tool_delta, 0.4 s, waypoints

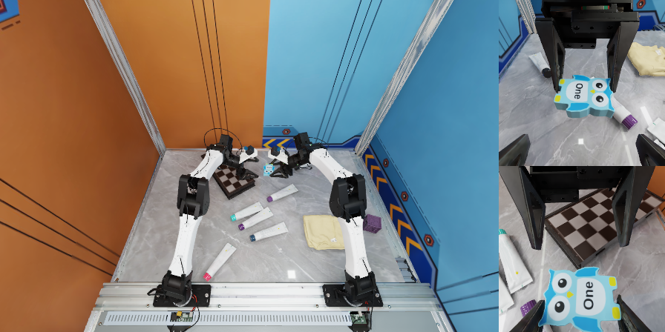R 103 762 625, -80 59 9, 10 -1 99, 67. L 26 759 631, 91 40 -4, -5 1 -100, 96. Camera 896, -1 76 65, 100 1 0

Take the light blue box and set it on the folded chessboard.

R511493496504504500459 L501509503496503497500
